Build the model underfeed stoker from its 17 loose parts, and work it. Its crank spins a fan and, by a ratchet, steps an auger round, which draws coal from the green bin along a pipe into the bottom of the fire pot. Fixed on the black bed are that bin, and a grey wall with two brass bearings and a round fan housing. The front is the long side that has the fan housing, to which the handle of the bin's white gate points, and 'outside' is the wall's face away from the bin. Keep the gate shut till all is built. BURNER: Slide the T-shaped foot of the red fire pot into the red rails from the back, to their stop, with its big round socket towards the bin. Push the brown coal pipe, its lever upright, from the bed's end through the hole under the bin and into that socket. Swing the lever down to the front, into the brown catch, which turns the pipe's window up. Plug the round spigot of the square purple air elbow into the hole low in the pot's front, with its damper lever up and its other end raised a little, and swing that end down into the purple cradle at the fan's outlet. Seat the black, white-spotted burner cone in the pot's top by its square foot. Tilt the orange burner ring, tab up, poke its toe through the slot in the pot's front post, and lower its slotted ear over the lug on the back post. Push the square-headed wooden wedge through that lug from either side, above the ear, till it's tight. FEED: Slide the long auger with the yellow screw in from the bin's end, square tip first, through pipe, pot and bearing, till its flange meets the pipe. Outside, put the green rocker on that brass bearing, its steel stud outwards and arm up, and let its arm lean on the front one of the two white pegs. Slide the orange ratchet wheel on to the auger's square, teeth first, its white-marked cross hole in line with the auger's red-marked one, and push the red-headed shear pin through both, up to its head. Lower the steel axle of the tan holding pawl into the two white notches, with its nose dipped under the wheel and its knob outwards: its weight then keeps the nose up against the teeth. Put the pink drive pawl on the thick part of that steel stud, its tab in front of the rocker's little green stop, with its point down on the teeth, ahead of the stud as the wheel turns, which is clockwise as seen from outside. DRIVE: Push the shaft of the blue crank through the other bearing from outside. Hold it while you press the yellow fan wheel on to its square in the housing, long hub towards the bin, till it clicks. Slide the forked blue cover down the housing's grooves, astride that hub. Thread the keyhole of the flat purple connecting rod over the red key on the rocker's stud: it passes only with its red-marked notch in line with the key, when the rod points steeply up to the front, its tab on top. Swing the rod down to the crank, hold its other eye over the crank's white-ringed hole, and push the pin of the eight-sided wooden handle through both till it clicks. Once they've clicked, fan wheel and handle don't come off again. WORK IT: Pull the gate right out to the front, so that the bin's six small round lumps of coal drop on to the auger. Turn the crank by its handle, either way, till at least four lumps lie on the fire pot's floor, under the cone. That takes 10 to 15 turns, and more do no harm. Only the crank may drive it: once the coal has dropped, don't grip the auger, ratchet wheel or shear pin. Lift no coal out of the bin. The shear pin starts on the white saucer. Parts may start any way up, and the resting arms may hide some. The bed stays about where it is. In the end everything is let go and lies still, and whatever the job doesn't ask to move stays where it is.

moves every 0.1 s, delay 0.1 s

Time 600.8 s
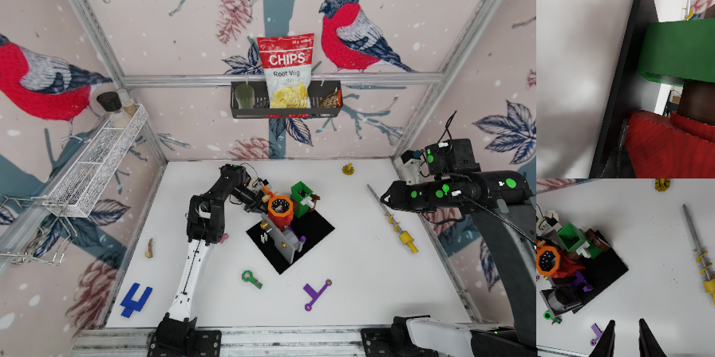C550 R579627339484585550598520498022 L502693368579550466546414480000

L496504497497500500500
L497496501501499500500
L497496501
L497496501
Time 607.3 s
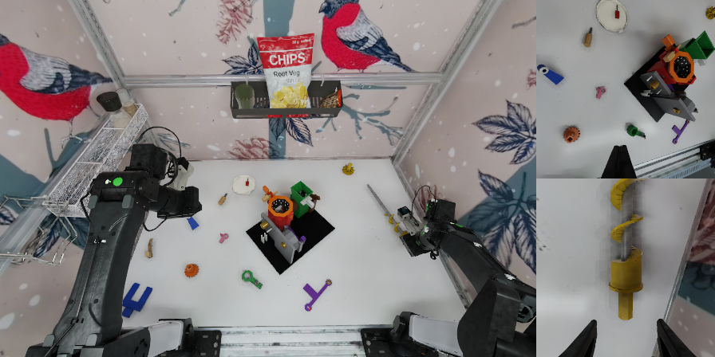C550 R626684334532590531589461523054 L453629334530586541595469494000

R503508497 L489491506504494504500
R502507497 L490495508505494504500
R501507496 L490497511505494504500
R500504497 L492498511505495504500
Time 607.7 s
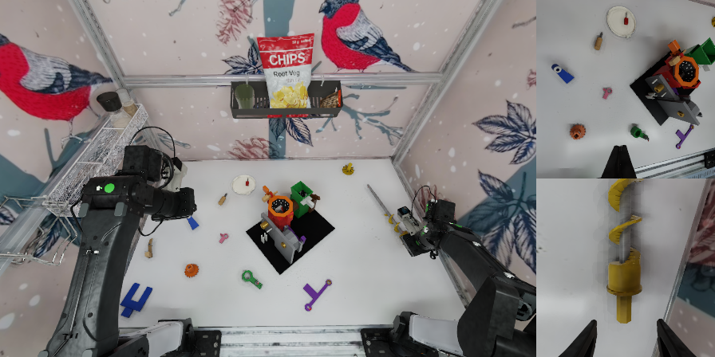C550 R626685334532589531589460523054 L451628333526586544596472497000

R499502498500501501500 L494500513504497503500
R499501499 L496501514503498502500
L497502514502498502500
L497501514502498502500
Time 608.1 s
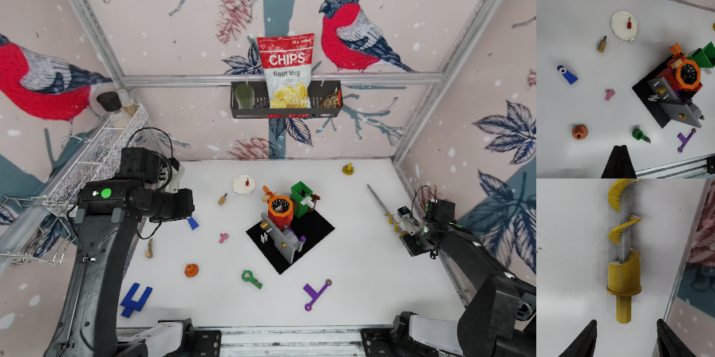C550 R626685334532589531589460523054 L450627333525585546596473499000

L498501514
L498501513
L498501513
L499501513
